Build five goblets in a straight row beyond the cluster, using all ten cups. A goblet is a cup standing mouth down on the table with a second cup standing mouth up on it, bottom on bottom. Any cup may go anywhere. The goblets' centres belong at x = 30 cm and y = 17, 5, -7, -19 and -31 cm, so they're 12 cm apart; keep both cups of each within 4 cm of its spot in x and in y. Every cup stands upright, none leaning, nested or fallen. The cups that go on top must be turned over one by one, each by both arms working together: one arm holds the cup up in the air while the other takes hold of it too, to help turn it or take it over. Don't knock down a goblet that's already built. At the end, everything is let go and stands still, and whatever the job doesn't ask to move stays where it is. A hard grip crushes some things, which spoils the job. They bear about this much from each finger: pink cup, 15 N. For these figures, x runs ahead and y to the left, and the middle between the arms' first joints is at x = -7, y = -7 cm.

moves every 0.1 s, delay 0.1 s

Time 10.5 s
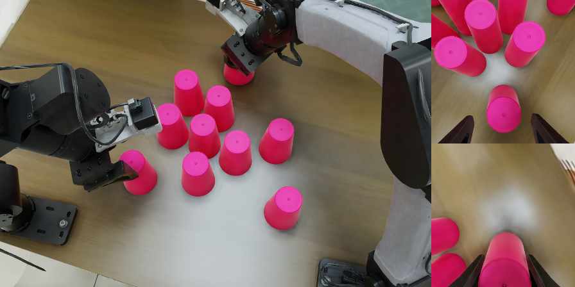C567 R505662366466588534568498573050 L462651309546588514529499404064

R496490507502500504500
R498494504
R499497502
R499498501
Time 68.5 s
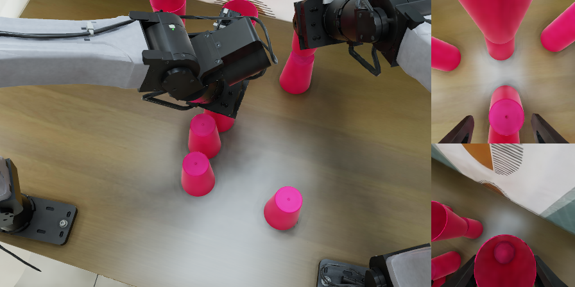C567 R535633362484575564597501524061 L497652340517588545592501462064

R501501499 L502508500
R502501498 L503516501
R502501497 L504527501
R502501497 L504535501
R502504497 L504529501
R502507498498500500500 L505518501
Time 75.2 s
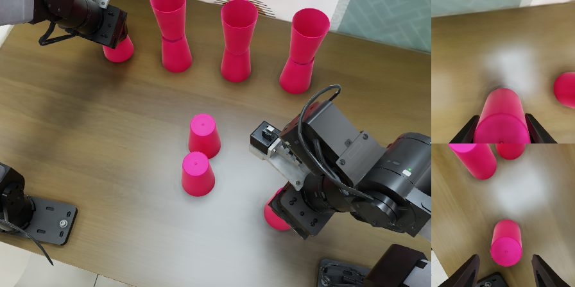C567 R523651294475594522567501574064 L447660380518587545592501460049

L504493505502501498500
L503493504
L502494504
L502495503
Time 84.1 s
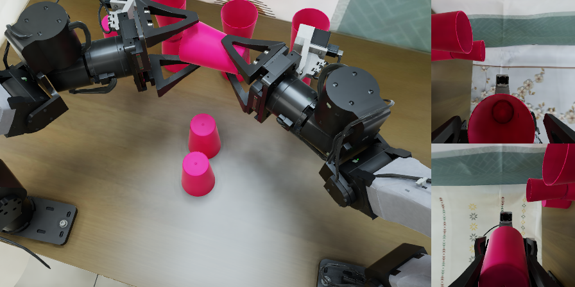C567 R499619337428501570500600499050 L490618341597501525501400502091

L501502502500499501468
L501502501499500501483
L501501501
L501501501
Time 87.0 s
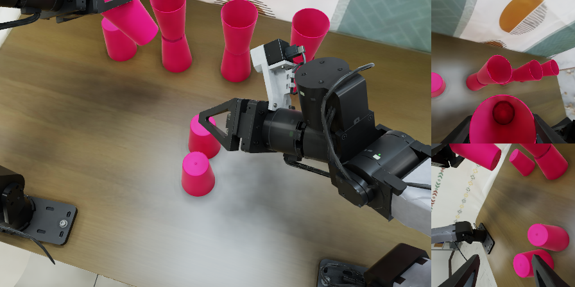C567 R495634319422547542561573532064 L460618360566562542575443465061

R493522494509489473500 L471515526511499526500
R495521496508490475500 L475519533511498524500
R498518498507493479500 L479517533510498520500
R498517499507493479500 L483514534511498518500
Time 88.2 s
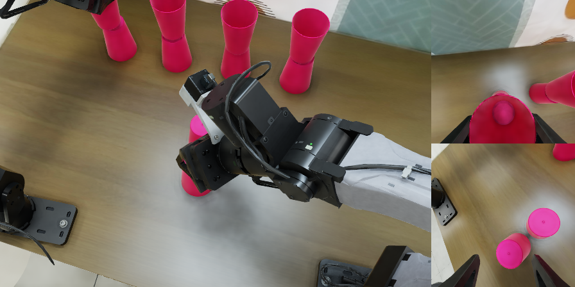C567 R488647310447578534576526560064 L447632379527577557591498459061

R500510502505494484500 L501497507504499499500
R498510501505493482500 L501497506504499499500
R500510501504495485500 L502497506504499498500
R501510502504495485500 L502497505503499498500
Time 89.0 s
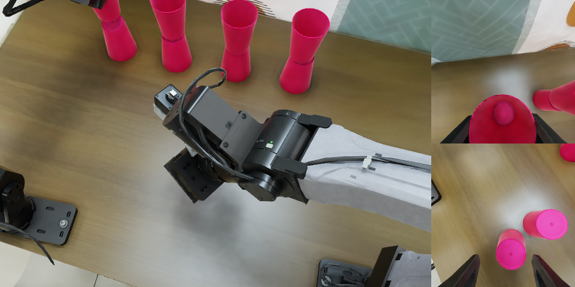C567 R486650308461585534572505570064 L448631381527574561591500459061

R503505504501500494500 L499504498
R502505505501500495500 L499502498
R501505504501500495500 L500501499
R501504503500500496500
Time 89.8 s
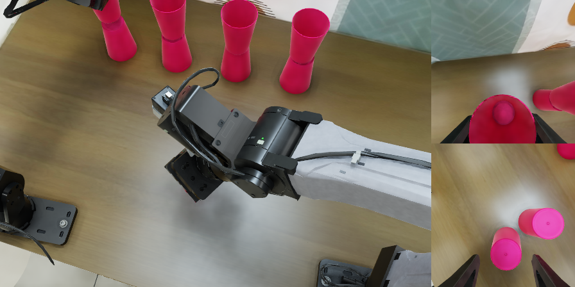C567 R487651309466587535571500570064 L447631381527575561591500460061

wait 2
R498509502 L500503500
R497518503 L500505500499501501500
R497530504 L501510501497501502500
R497539504 L501513503496501502500
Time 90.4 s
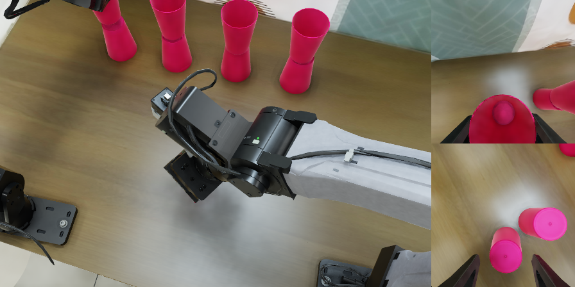C567 R487652309467588534571500570064 L447632381527575560592500460061

R499533503 L501512503497501502500
R497520503501500503500 L501507502
R495506504502500505500
R497503504502500504500
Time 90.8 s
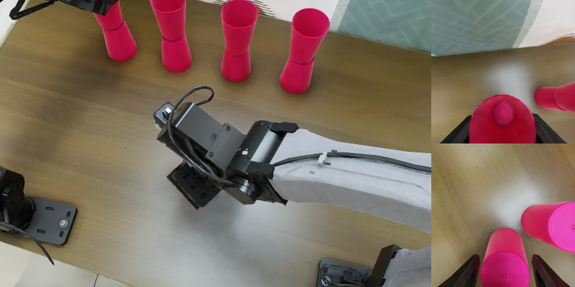C567 R487662309469589533571499570064 L448636381525578558592500460061

R500505502 L500500501500501500531
R502506501 L501500501500501500531
R502507500 L501500501500501500517
R501505500
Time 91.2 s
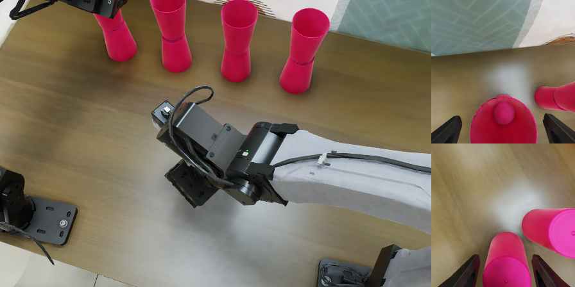C567 R486662310467588534571499571064 L448636381525578558592500460091

hold
hold
L499495497
L497490493
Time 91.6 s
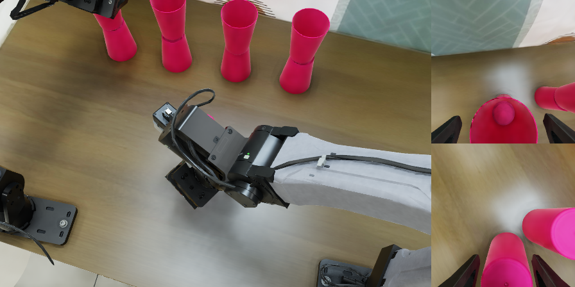C567 R485663310466587535571500571064 L448636382525578557592500460091

R501500499499500500484 L493479484
R501500499499500500484 L490469474
R501500499499500500492 L490468475
L497470471500506501500
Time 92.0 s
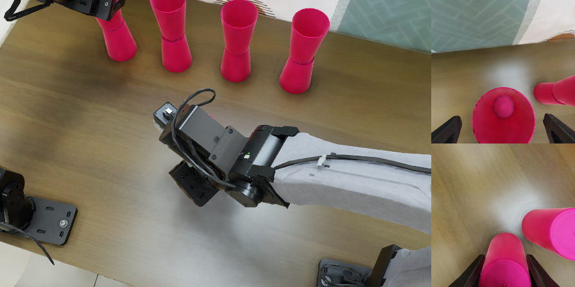C567 R486663310466587535571500570050 L446634378525578557592500460091

L505478467499511502500
R501494498 L516491462497516503500
R501488496 L525498459496519503500
R501484495 L526504462496519503500
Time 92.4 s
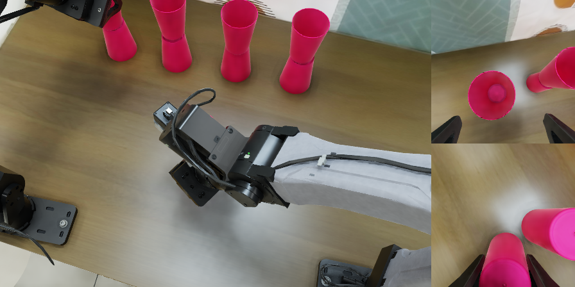C567 R486663310466587535571500570050 L447629372527579555589502454091

R505473495500503500500 L526512461495518503473
R508463496500505501500 L524516460495518503473
R508454497501508502500 L526517459495518503485
R507460499501508502500 L518510468497513502500
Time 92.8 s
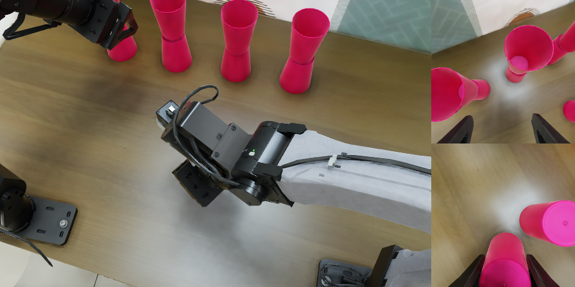C567 R487661309467588534571499570050 L457633363535581547578502438065

R516468503501511501500 L518509469497513502500
R527474506501515499500 L520510469497514502500
R534472511502518500500 L525513465497516502500
R528473512503516500500 L519511472497513501500
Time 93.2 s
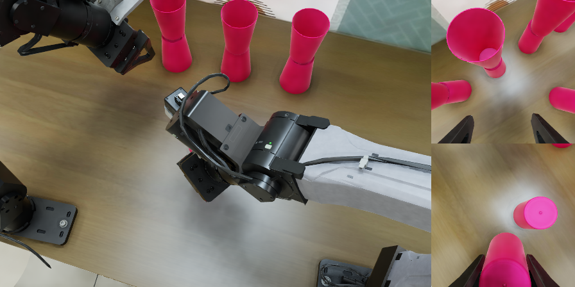C567 R491652309469588536577501564050 L466637352540584537566502425065

R531476515503517501500 L520512474497512501500
R535479517502517500500 L523514474497513502500
R543479521503520501500 L530518469497516502500
R535482516503516500500 L522515475497513502500
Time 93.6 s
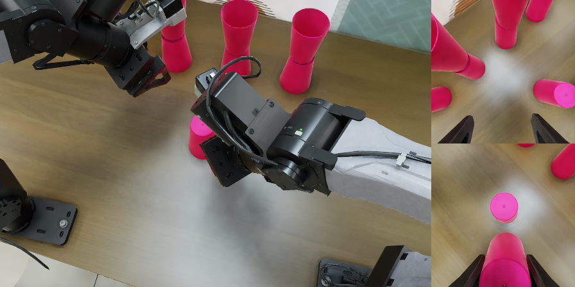C567 R501648314475587542586501551050 L473641344543585530555502416064

R535484513502515500500 L520514477497511501500
R538488513501516499500 L521512477498510501500
R545487517501518499500 L526516472497512501500
R536488512502515499500 L519514477497509501500
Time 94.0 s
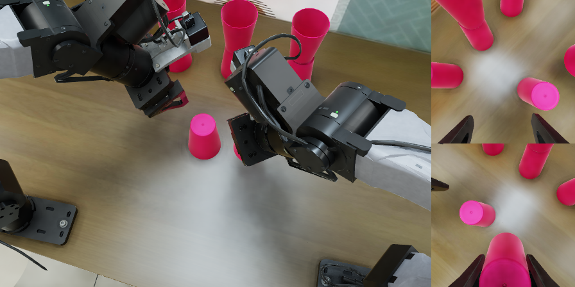C567 R511644320481586546593501537050 L481646336544587523543501410064

R536489511502514499500 L515511482498504501500
R538490512501515499500 L513509484
R544490516501517499500 L515510482
R535491511501513499500 L510509487
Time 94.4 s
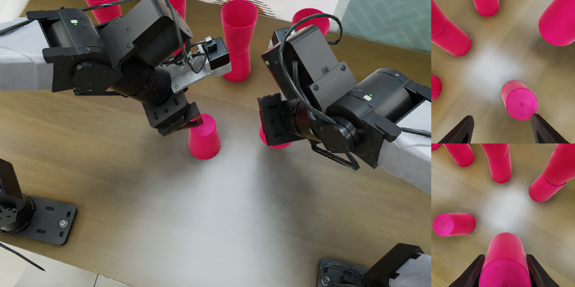C567 R523642326488586550598501522050 L487649330546587517535500406064

R531494512501511499500 L505507493499497501500
R532497515502511499500 L502505497499496501500
R537500520502512499500 L502505497500497501500
R528501517502509500500 L501505497500497501500
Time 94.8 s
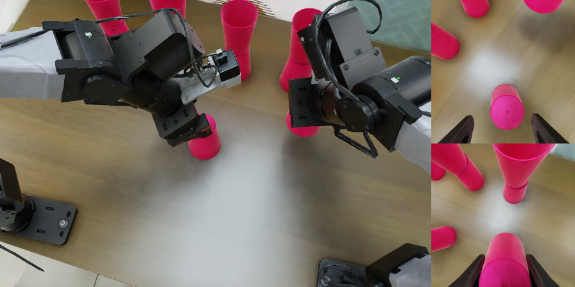C567 R535642331497586551600500506050 L490651327546587516535499406064

R522507520502505500500 L500504499500497501500
R520512524501502500500 L498503500500497501500
R524517529501502500500 L497504500500497502500
R518513525 L496503500500497502500
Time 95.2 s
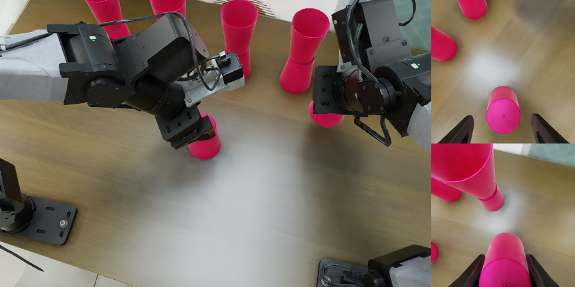C567 R545645336503586550600499496050 L491651326547587516535499406064

R516511526503498501500 L496503500500497502500
R517512529504497501500 L496503500
R521515532503497501500 L496503500
R517513527503496501500 L497503499
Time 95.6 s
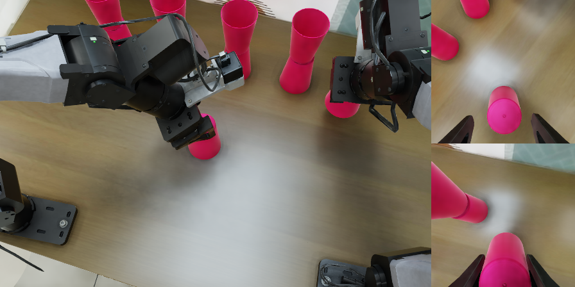C567 R554651343505586550600499492050 L491651326546587518537500407064

R511509525503495501500 L498502499
R508506523504495501500 L498501499
R508506522504496501500 L498501499
R507504520504497501500 L498501499
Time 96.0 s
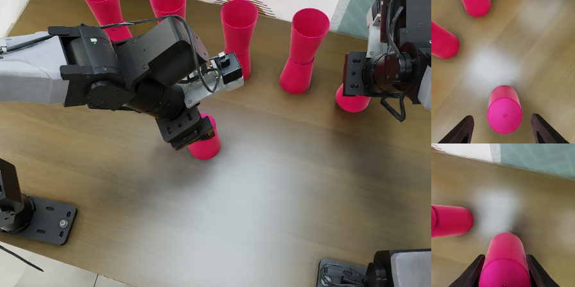C567 R560656349504587549600499493050 L491652326545587518537500407064

R505501519504497501500 L498501499
R503500517503497501500
R502498516503497501500
R501497516504498501500
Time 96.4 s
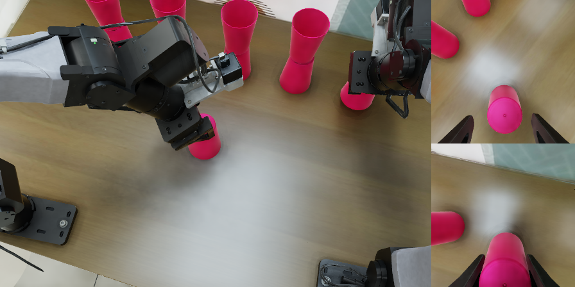C567 R563659351504587549600499494050 L491652326545587518537500407064

R500496517505498501500
R500496518505498501500
R500497516504498501500
R499495514504498501500
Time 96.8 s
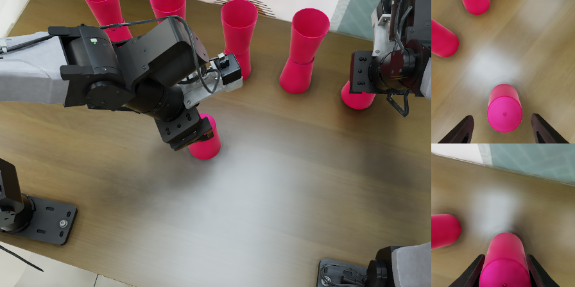C567 R564661353504587549600499495050 L490652326544588518537500407064

R498493513504499501500
R497491512504499501500
R497492511504499501500
R497492511504499501500
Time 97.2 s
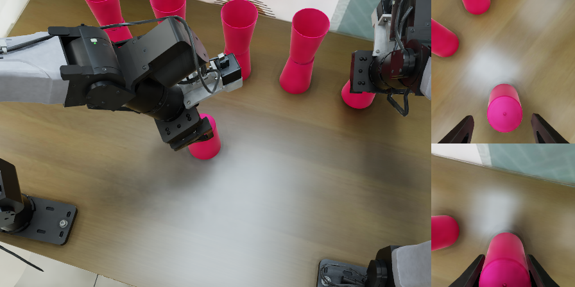C567 R565661353503587550600499495050 L490652326544588518537500407064

R497492511503499501500
R498493510503499501500
R498494508
R499497504
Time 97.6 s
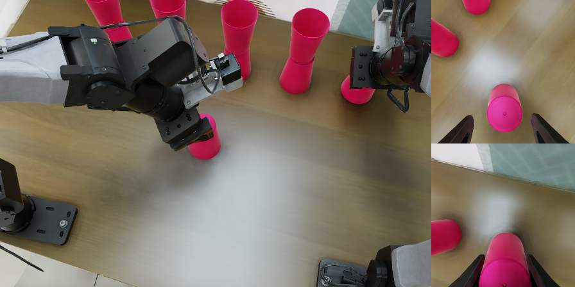C567 R564660355503586551600500495050 L490652326544588518537500407064

R499498502
hold
hold
hold
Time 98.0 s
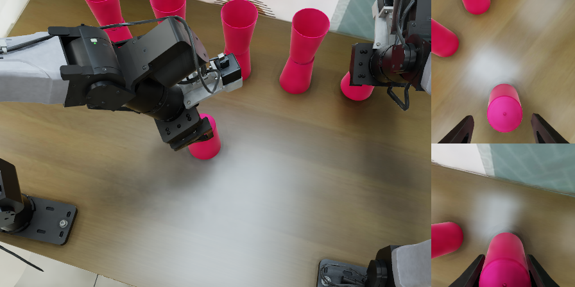C567 R564659356502585552600500496050 L490652326544588518537500407064

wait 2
R500503499 L503507500
R500505499498500500500 L505515501
R500508498 L507524501
R500511498496500500500 L510529502
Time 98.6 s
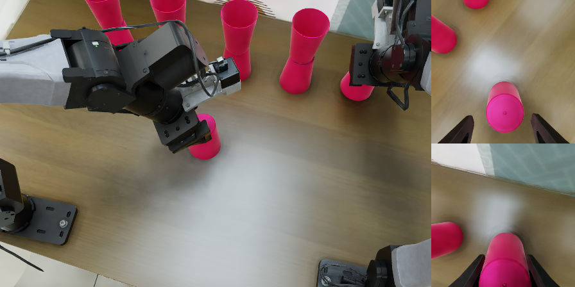C567 R564660356502585552600500496050 L489654326543589517537500407064

R500509498 L511521503501500497500
R500507498 L512509504502500495500
R500502498 L513499505502500494500
L512496504502500494500
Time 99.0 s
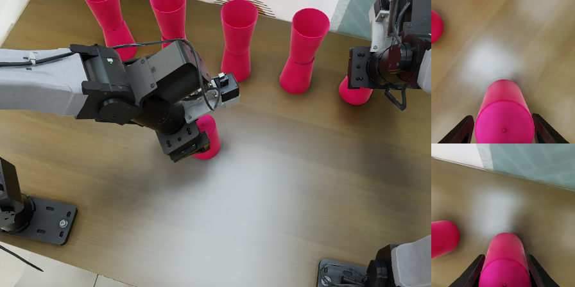C567 R564663356502587549600500496050 L489663325541590516537500407064

R500501499500500500519 L510497503501500496500
R500501499500500500519 L508498502501500497500
R500501499500500500511 L508498502501500497500
L507499502
